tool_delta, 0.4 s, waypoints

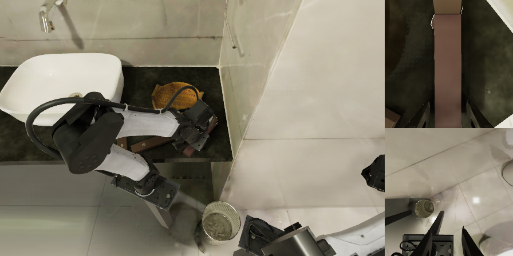R 401 437 169, 20 87 45, 91 0 -41, 35. L 17 683 409, 24 90 35, 81 1 -59, 44. Camera 705, 0 83 56, 100 0 0

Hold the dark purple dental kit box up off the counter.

R500500500500500500498 L500500499500500499497
